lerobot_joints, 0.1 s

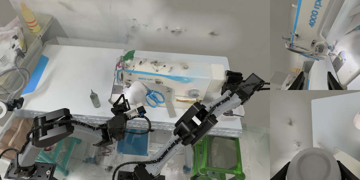R joints -48 134 119 -27 -43 61, 484 -626 140, 87 4 -49, -49 1 -87, 76. L joints -66 127 66 60 -66 67, 338 -137 108, 100 0 -1, -1 -36 -93, 42. Camera -164 -241 931, 56 6 -83, 10 -99 0
{"right_j1.pos": -48.5, "right_j2.pos": 133.9, "right_j3.pos": 118.6, "right_j4.pos": -26.7, "right_j5.pos": -42.7, "right_j6.pos": 60.8, "right_grip.pos": 81, "left_j1.pos": -66.2, "left_j2.pos": 126.9, "left_j3.pos": 65.7, "left_j4.pos": 59.7, "left_j5.pos": -66.2, "left_j6.pos": 67.4, "left_grip.pos": 45}

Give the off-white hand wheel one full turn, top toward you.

{"right_j1.pos": -50.5, "right_j2.pos": 132.0, "right_j3.pos": 98.7, "right_j4.pos": 11.5, "right_j5.pos": -52.7, "right_j6.pos": 74.8, "right_grip.pos": 69, "left_j1.pos": -66.2, "left_j2.pos": 126.9, "left_j3.pos": 65.7, "left_j4.pos": 59.7, "left_j5.pos": -66.2, "left_j6.pos": 67.4, "left_grip.pos": 45}
